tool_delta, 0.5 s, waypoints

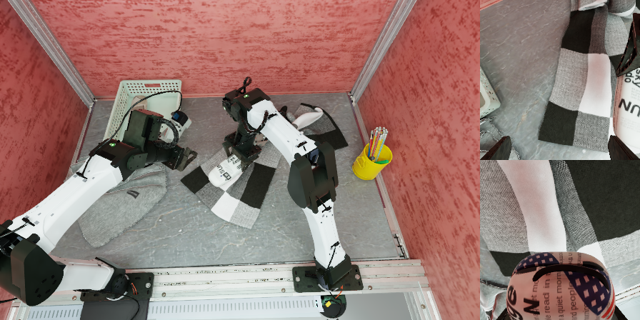R -6 735 423, -20 96 -18, 67 0 -74, 64. L -167 660 423, 39 75 53, 82 -3 -57, 79. Camera 868, 0 86 51, 100 0 0

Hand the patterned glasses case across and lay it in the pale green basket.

R500500500500500500494 L446587498486502519513
